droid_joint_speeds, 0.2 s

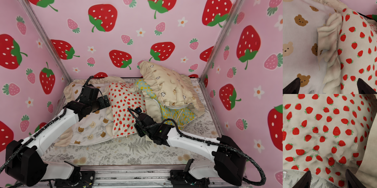R joints 55 76 46 -17 21 14, 255 -49 143, 65 32 -69, 50 -86 8, 56. L joints -22 80 64 -33 -11 -35, 363 191 198, 67 -7 -74, 19 -95 26, 89. Camera -123 -48 876, 63 0 -78, -1 -100 0

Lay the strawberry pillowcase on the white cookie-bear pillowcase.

[0.18, -0.15, -0.60, 0.38, 0.42, 0.32, 0.35, 0.15, 0.41, 0.41, 0.07, 0.19, -0.04, 0.00]
